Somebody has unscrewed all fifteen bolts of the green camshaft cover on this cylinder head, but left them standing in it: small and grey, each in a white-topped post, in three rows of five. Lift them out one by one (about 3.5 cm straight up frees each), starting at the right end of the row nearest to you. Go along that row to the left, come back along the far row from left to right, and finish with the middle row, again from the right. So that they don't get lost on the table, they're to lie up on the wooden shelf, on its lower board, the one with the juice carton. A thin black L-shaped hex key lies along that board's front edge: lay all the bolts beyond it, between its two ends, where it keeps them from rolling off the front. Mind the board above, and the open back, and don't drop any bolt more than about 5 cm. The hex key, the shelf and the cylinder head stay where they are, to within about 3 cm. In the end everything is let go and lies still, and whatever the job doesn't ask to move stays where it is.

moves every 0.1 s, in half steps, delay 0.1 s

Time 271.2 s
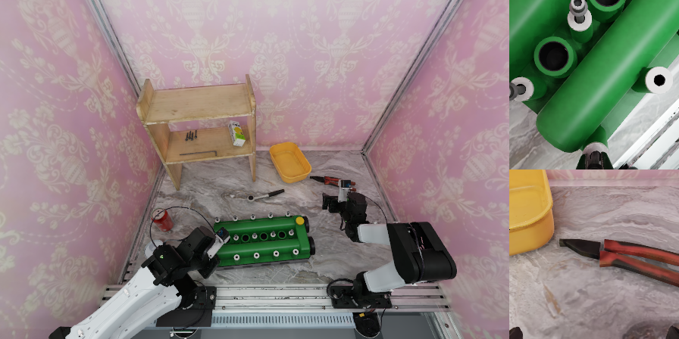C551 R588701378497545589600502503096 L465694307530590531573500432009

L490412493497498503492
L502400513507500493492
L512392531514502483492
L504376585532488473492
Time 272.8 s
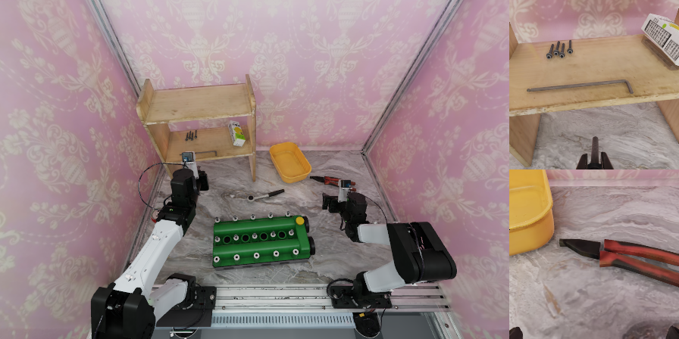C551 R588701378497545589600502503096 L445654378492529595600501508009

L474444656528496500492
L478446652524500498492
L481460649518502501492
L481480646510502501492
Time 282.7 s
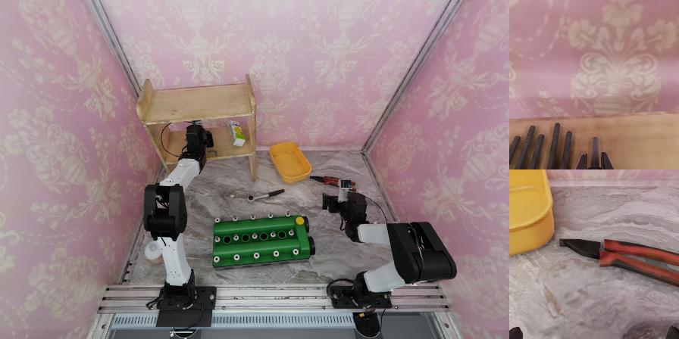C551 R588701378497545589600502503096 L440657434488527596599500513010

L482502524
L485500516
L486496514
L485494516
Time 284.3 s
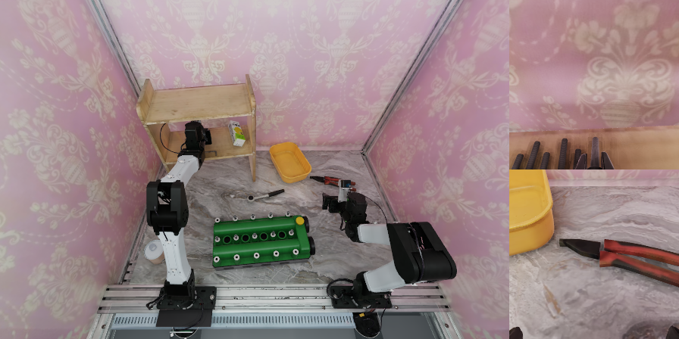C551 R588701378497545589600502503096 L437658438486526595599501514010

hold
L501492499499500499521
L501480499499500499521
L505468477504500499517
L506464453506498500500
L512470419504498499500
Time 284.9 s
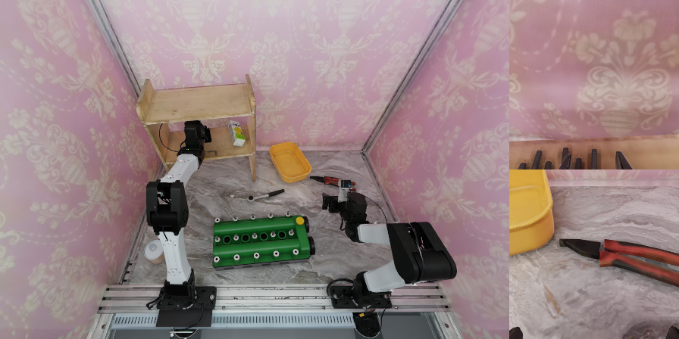C551 R588701378497545589600502503096 L437656438486525596599500514030

L510454395510496498500
L515450364511494497500
L522458343511494497500
L541504320490504496500
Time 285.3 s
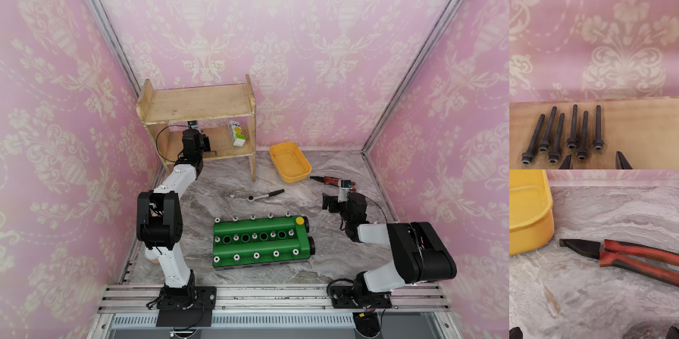C551 R588701378497545589600502503096 L438655422485526595599501515030

L554544310474514495500
L571564304452528495500
L580580299432538495500
L589580305419546500500
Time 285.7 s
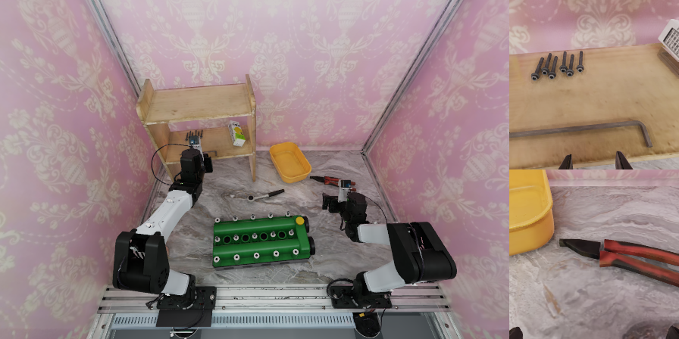C551 R588701378497545589600502503096 L447656394493535594600502506030

L592588302412552504500
L591600312408552511500
L585596321410552516500
L580602335418548521500
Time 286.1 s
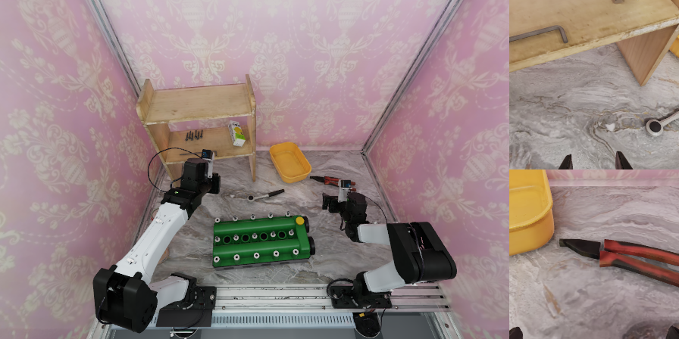C551 R588701378497545589600502503096 L462662370514564576598501480030

L574608343424546527500
L570616379441542524500
L564612411458540520500
L536606449476524513500
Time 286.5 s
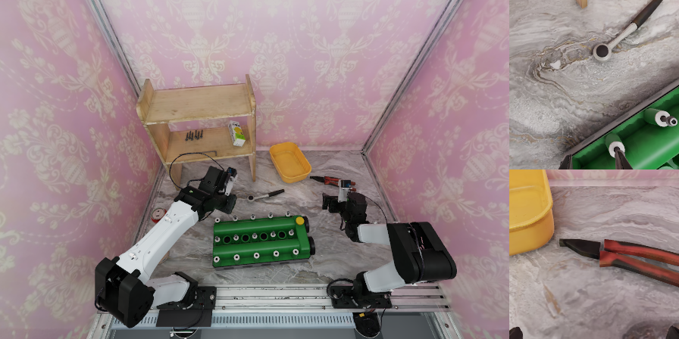C551 R588701378497545589600502503096 L477675352523585548590501456030

L514610469486512509500
L498594479489504506500
L495576479490502504500
L497544483493502502500
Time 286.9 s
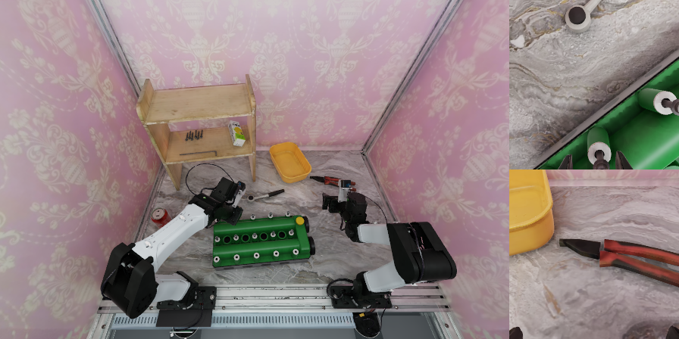C551 R588701378497545589600502503096 L480691348522590539586501450030

L497526483
L495516482
L494518480494502503500
L491518478493502504500
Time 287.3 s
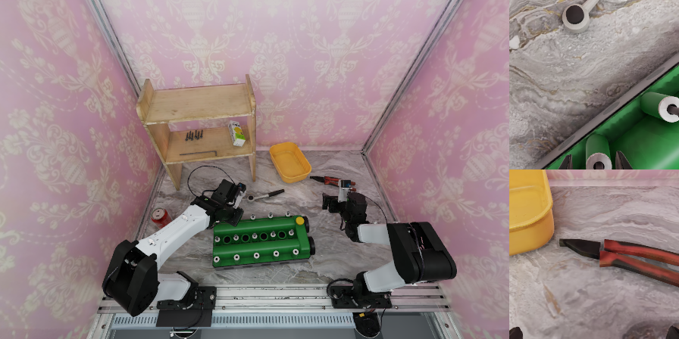C551 R588701378497545589600502503096 L481693349523589539586500449030

L491520478493502504500
L491516478493502504500
L494510483494500503500
L497502489
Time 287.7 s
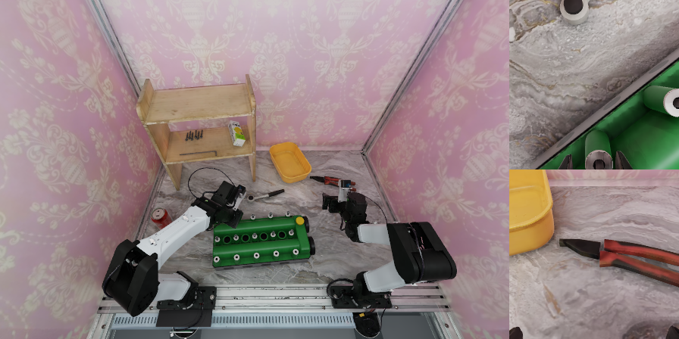C551 R588701378497545589600502503096 L480695347522590537586500449030

L498500490
L497498494
L499498496
hold
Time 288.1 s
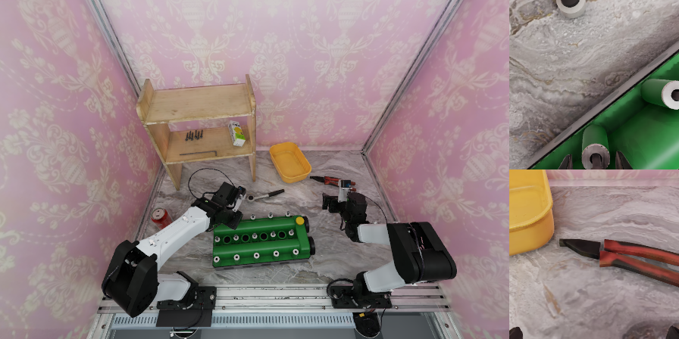C551 R588701378497545589600502503096 L480695346521591536586500448030

hold
hold
L501500501500500500470
L501498501500500500470
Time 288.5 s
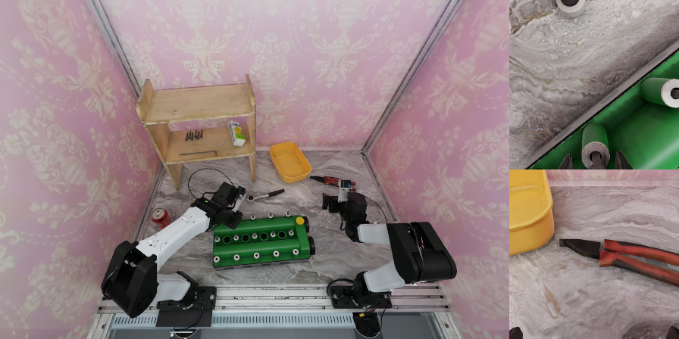C551 R588701378497545589600502503096 L480695346521591536586500448012

L494476494497500500489
L490454487494498503491
L489428492497496503491
L486412495497492503491
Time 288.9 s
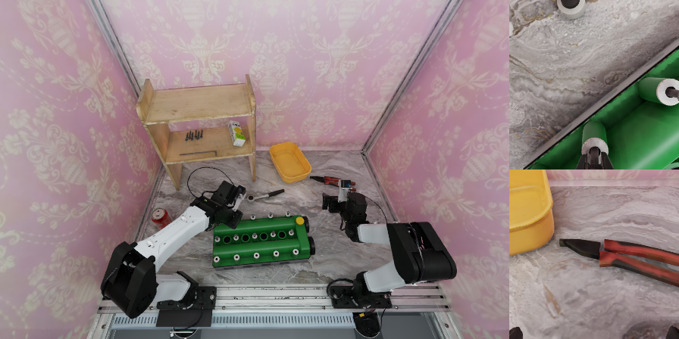C551 R588701378497545589600502503096 L480690346521591536586500449009

L483394517514480494491
L481378543531470485491
L463372570551458479491
L449368590565450474491
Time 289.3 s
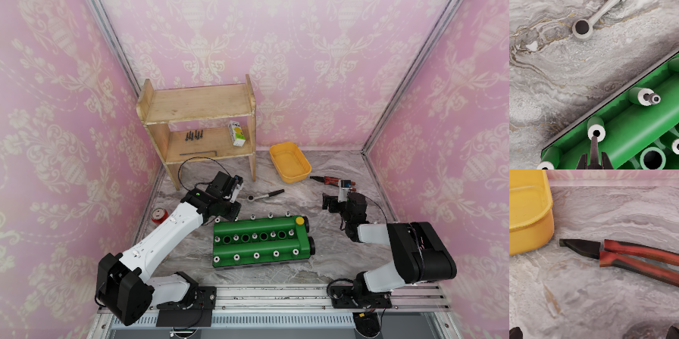C551 R588701378497545589600502503096 L479676347523587544589500454009

L431370609576444473491
L425370620584440473491
L421386621587440479491
L417390626590442484491
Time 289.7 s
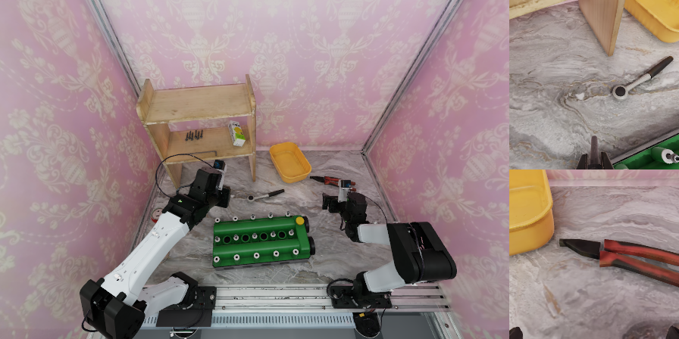C551 R588701378497545589600502503096 L470660359517564574597500478010

L411390626593444490491
L406380629597444491491
L423406640576462496491
L441434649554480499491
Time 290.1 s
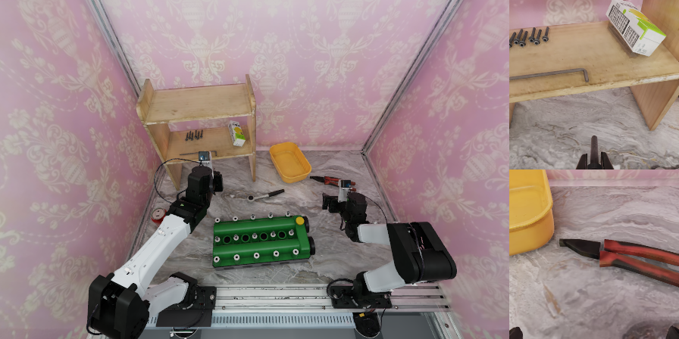C551 R588701378497545589600502503096 L457652379495530595600499505010

L453458652533490501491
L463460650524496501491
L473460649521500501491
L475470646516500501491
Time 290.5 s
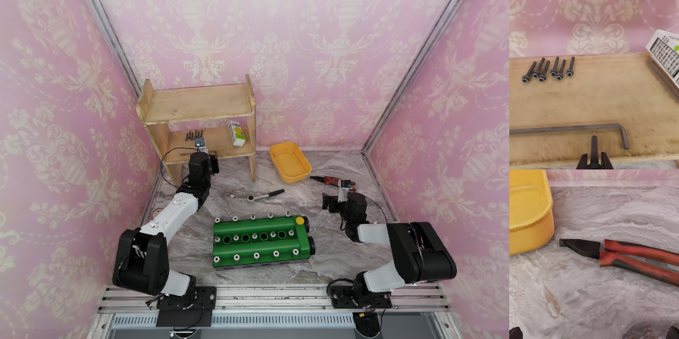C551 R588701378497545589600502503096 L450655399489526596599499512010

L475486643509500503491
L475500640503500503491
L472504626500500503491
L471510614497500503491
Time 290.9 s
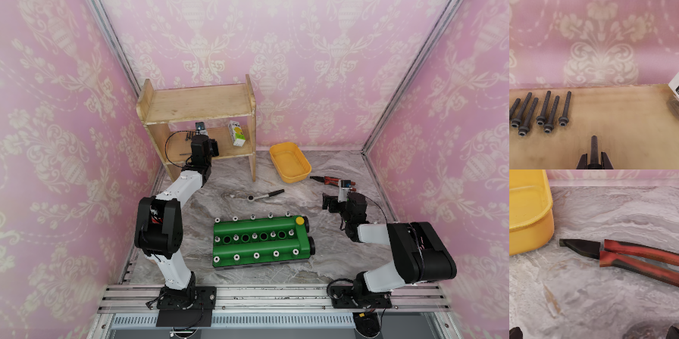C551 R588701378497545589600502503096 L447655421488525596599498513010

L469514584496498504491
L470514563496498504491
L475510537
L481504523
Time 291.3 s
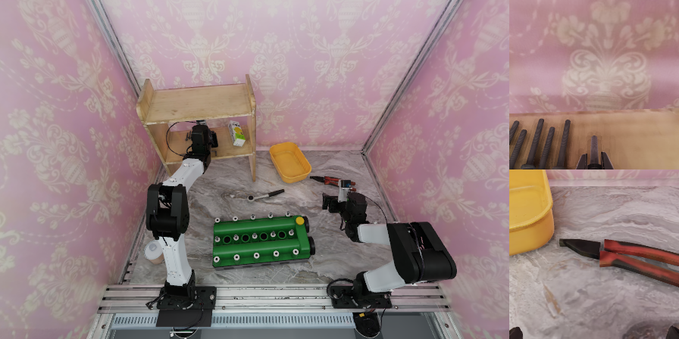C551 R588701378497545589600502503096 L444658433487527595599498513010

L485500516
L485498516504498504491
L485496516504498504491
L485496516504498504491
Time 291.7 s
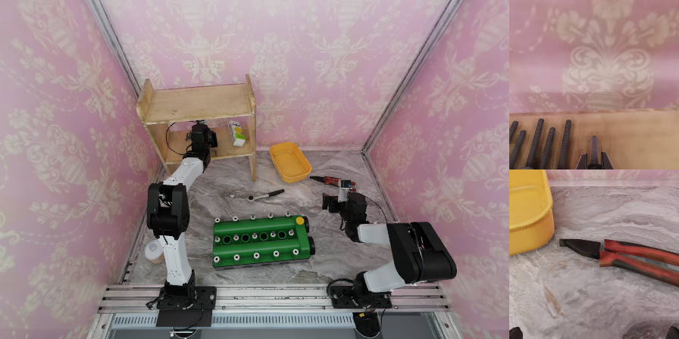C551 R588701378497545589600502503096 L444659434488529595599499513009

L486496514504498504491
L490494510
L496492507
L501490504
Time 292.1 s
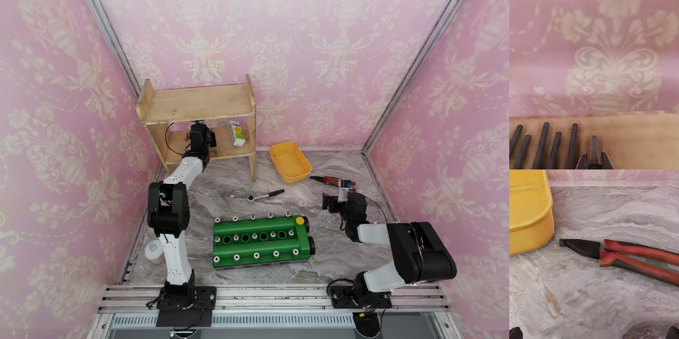C551 R588701378497545589600502503096 L442659435486529595599501514009

L500490503
L501496501
hold
hold
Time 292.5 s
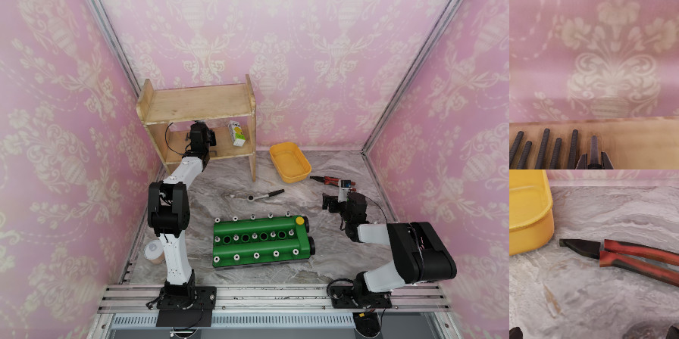C551 R588701378497545589600502503096 L442658436486527595599500514009

hold
hold
L501492499500502500521
L501482499500502500521
L503468480503500500517
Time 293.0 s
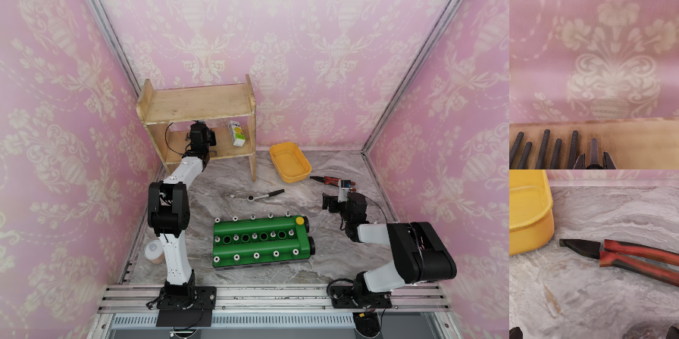C551 R588701378497545589600502503096 L442657436486526596599500514020

L505462457506496500500
L507466426506496500500
L510458401507496498500
L515454372510494498500
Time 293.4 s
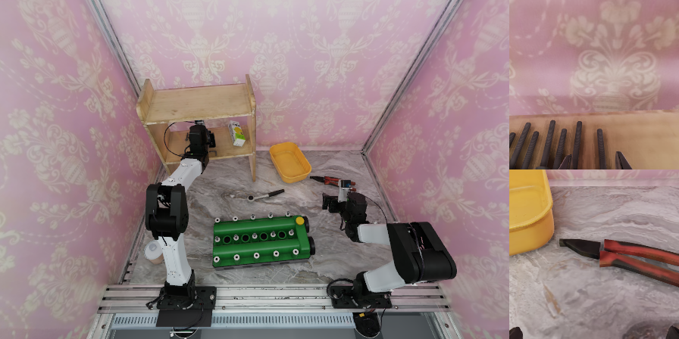C551 R588701378497545589600502503096 L442658431486527595599501515029

L520458355510494496500
L540500333493504496500
L552536322477514495500
L571554318459528496500
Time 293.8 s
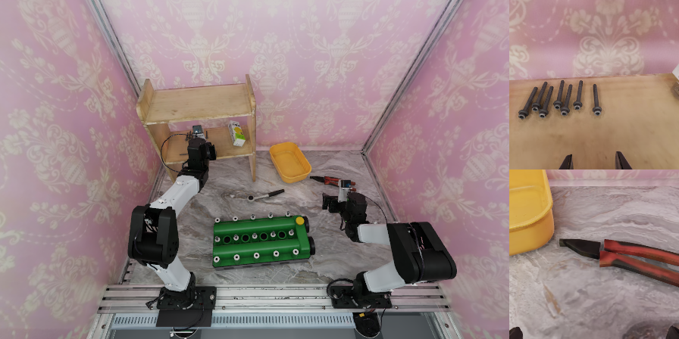C551 R588701378497545589600502503096 L446655409487527595599501513029

L582568315443538498500
L594564323434548500500
L601572325425554505500
L602584334420556511500
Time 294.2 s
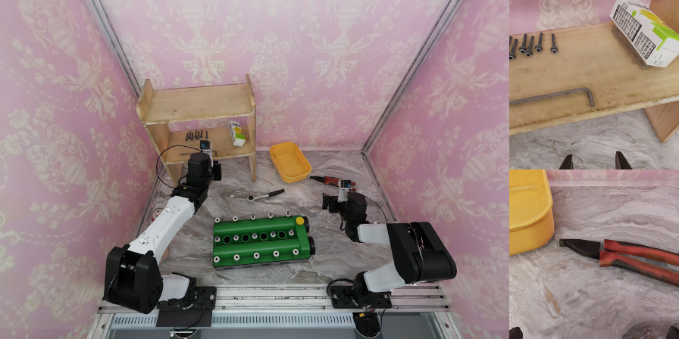C551 R588701378497545589600502503096 L459657384505544590600502494029

L602582343420558517500
L600576351427556521500
L595574359431556525500
L593592370437552531500
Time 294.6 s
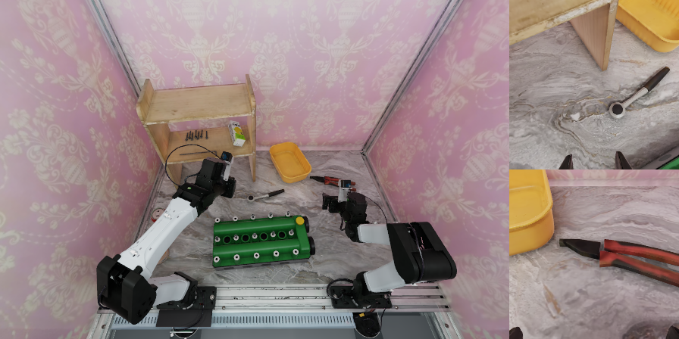C551 R588701378497545589600502503096 L478663366526570567593500464029

L587602381443550533500
L576608407458542529500
L565604433471536522500
L535596461485522513500
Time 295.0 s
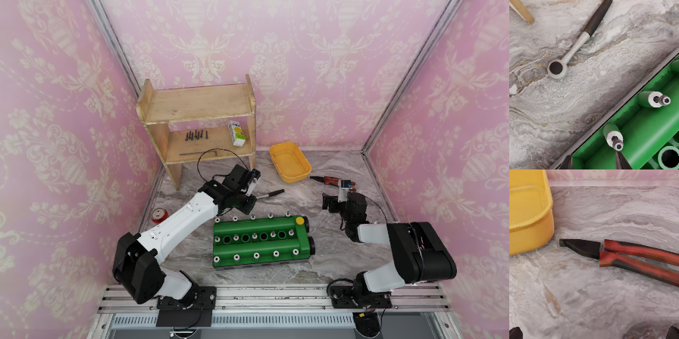C551 R588701378497545589600502503096 L495677352529587540580501441029

L514596477492510506500
L494584480492504506500
L493566482493502504500
L496540485494502503500
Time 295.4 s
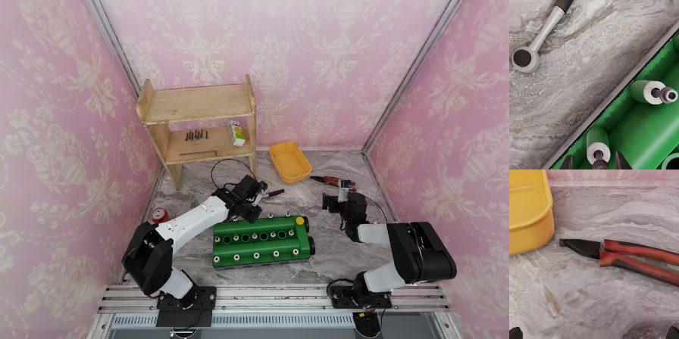C551 R588701378497545589600502503096 L499690349528590534577501436029

L494526483
L493518482494502503500
L490518479493502504500
L488520478492502506500
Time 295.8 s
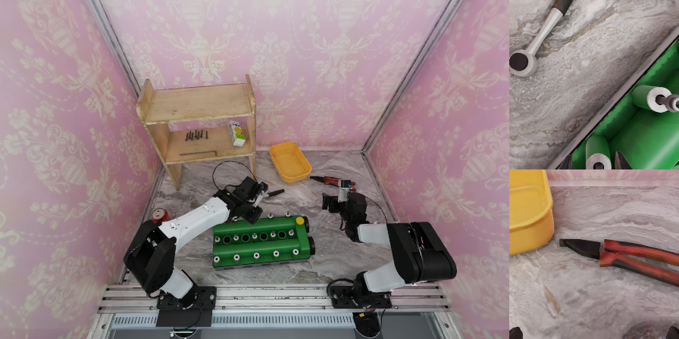C551 R588701378497545589600502503096 L499692350529589535577500436029

L490516479493502504500
L491510483496502504500
L494506486
L497500492
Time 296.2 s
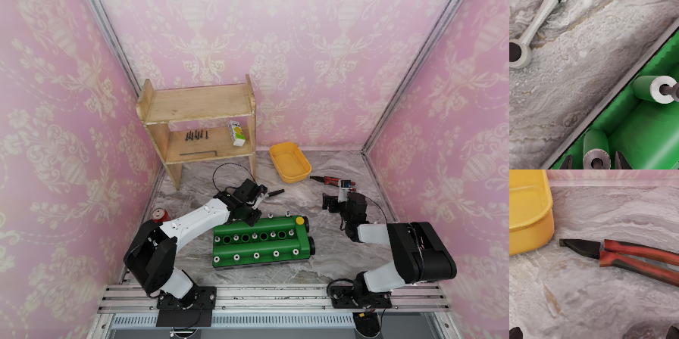C551 R588701378497545589600502503096 L498695348528590533576500435029

L499496496
L499494499
L499494501
L499494501
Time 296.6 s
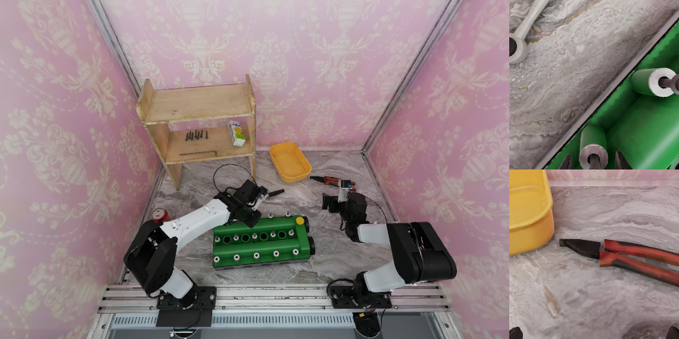C551 R588701378497545589600502503096 L498695347527591531576500435029

L499494501
L500496503
hold
hold
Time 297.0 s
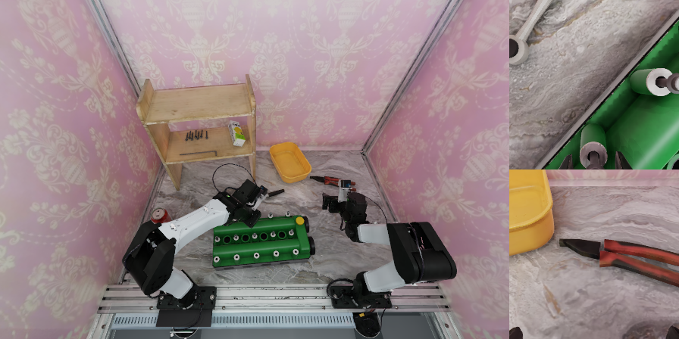C551 R588701378497545589600502503096 L498695347527591532576500435029

hold
L500500500500498500471
L500500500500498500471
L500500500499500499489
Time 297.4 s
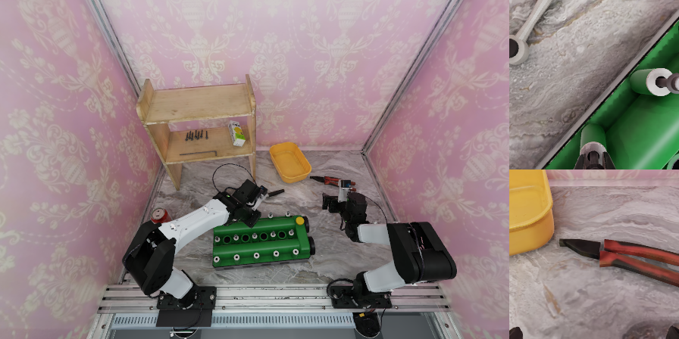C551 R588701378497545589600502503096 L498695347527591532576500435011

L500500500499500499492
L500500500500500500492
L499500501500498500492
L494476494497498503492
L489450489496498504492
L484418493497494503492
L480402497500488503492
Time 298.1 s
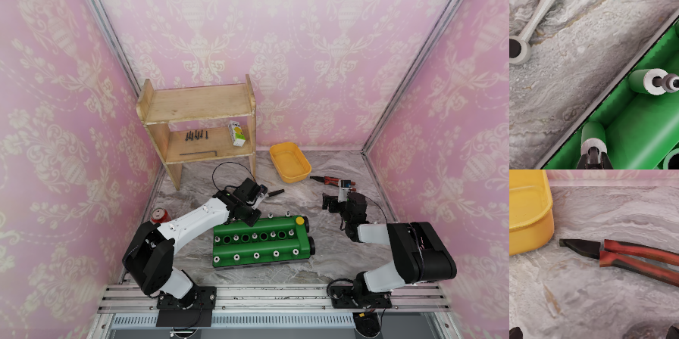C551 R588701378497545589600502503096 L498691347527591532576500435009

L472386520515474490492
L464380543531460480492
L442376569549446470492
L426366593562436462492
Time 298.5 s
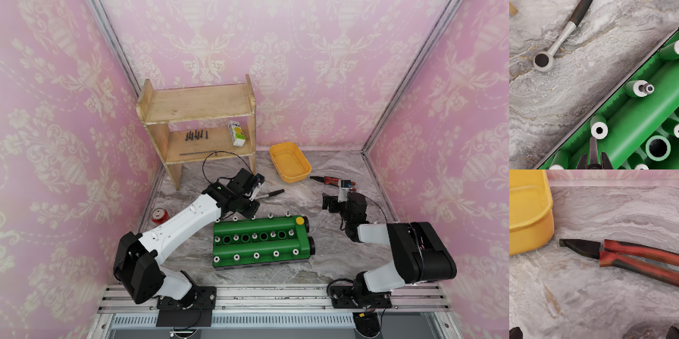C551 R588701378497545589600502503096 L495675349529586542581501442009

L411372609573430462492
L404386610577428463492
L401402610580430472492
L397404612583430478492
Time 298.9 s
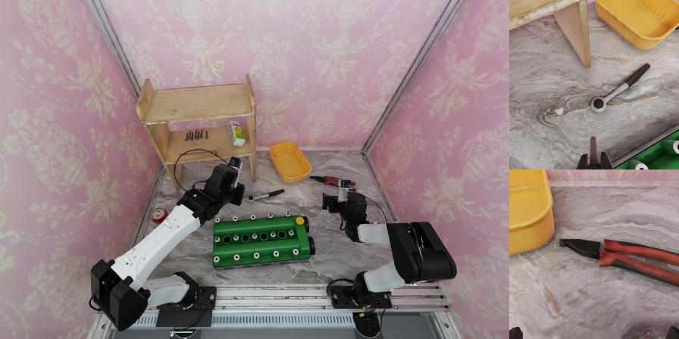C551 R588701378497545589600502503096 L482659361522563574595501470009

L393400616587434482492
L389394618590436484492
L406414632572456489492
L429438645552476495492
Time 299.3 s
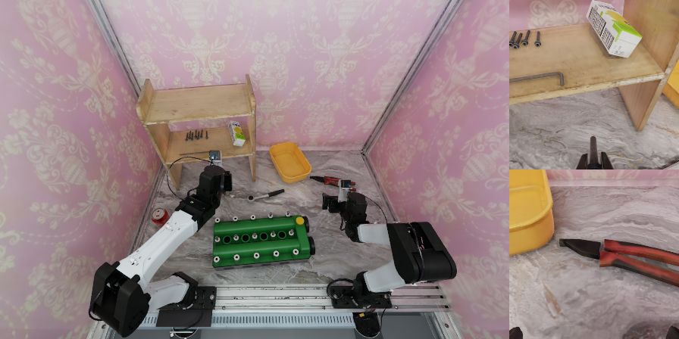C551 R588701378497545589600502503096 L466652377499533594600500501009

L446466654531488500492
L461472655520496500492
L475468655516502498492
L478478652513502498492
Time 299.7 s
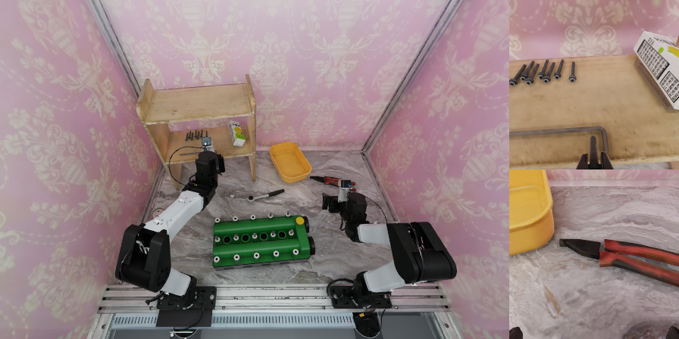C551 R588701378497545589600502503096 L455654400488525596599501512009

L481494649507502498492
L481508646503502500492
L479512633500502500492
L476516619494502500492
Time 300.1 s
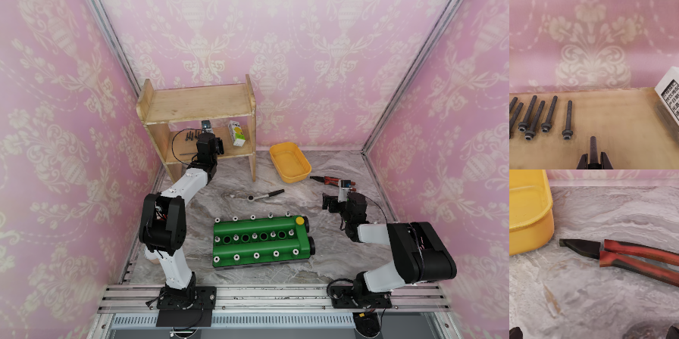C551 R588701378497545589600502503096 L452655424487524596599500513009

L474514589494500500492
L474514567496498501492
L484514537
L489514523
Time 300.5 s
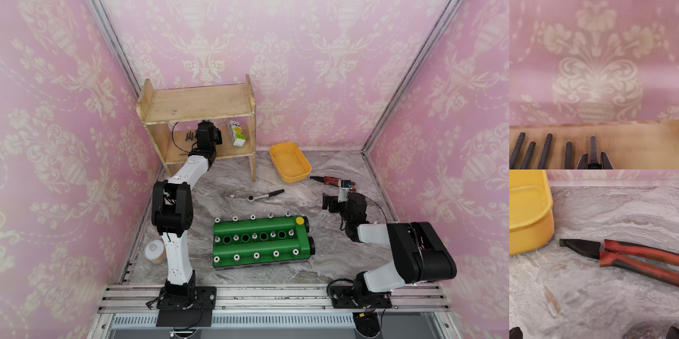C551 R588701378497545589600502503096 L448657437487527595599499514009

L492510514
L493504516
L493504516
L493502516
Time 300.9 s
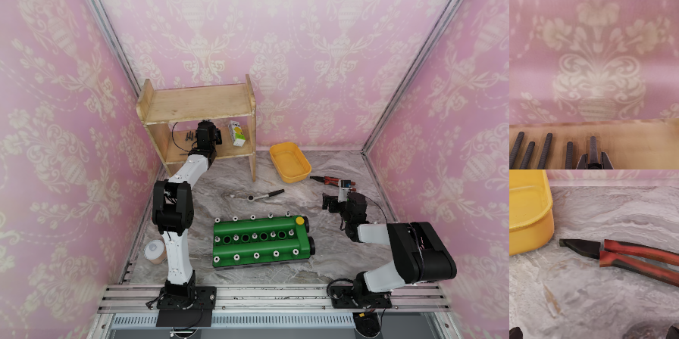C551 R588701378497545589600502503096 L448658438487528595599500514009

L493504513
L494502509
L496494504
L500490503
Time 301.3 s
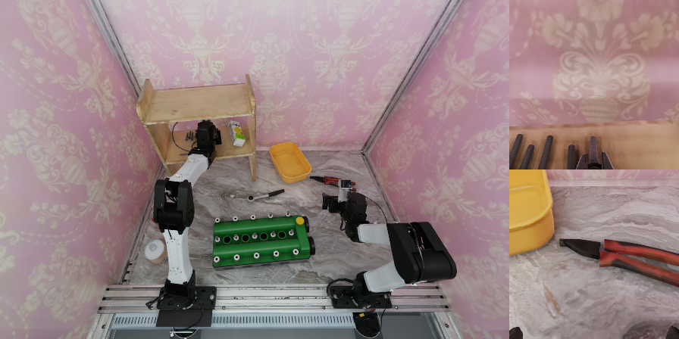C551 R588701378497545589600502503096 L447660439486529595599501514009

L501488501
L501490501
L500494500
hold
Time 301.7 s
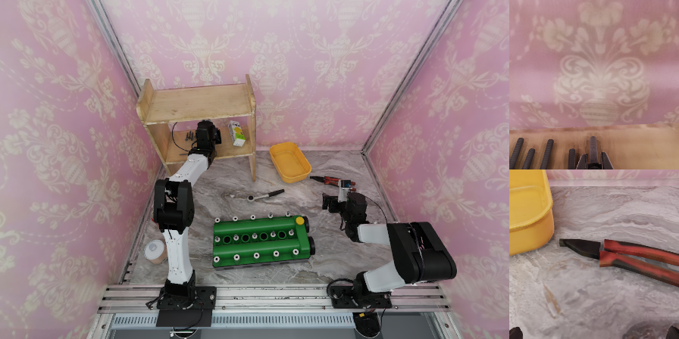C551 R588701378497545589600502503096 L447659439486527595599500514009

hold
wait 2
L501490499500500500522
L501478499500500500522
L502462477506498500517
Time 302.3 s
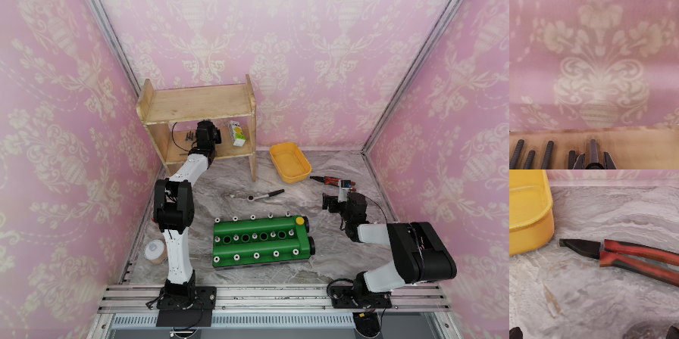C551 R588701378497545589600502503096 L447658440486526596599500514021

L505456455507496498500
L510464418507496498500
L510454392510494498500
L518454361511494497500
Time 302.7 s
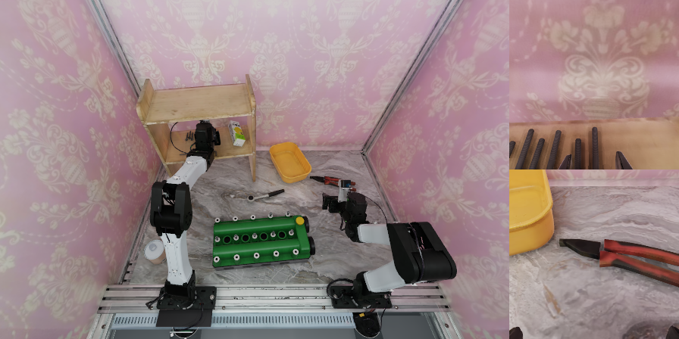C551 R588701378497545589600502503096 L447657431485527595599501515029

L524464343510494496500
L543504321493504496500
L558538314476512496500
L581554316459528496500
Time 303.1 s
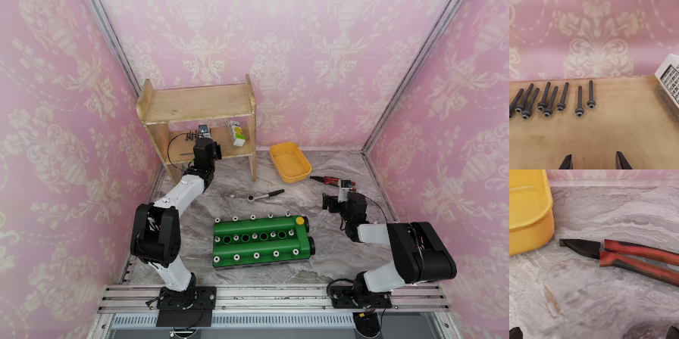C551 R588701378497545589600502503096 L452654409488526596599501513029

L593566320446538498500
L608574329434550502500
L619586331424558510500
L622594343420564517500
